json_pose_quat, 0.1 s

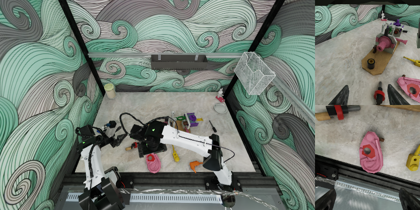R 125 101 166, 3 8 -100, 29 -95 -6, 95. L 231 273 195, 66 -67 -35, -71 -70 1, 61. Camera -132 66 861, 65 1 -76, 1 -100 0
{"right": {"position": [0.125, 0.101, 0.166], "rotation": [0.035, -0.988, -0.149, -0.019], "gripper": 0.095}, "left": {"position": [0.231, 0.273, 0.195], "rotation": [0.221, 0.759, -0.315, 0.524], "gripper": 0.061}}

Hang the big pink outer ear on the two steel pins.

{"right": {"position": [0.115, 0.101, 0.115], "rotation": [-0.040, -0.993, -0.103, -0.049], "gripper": 0.096}, "left": {"gripper": 0.062}}
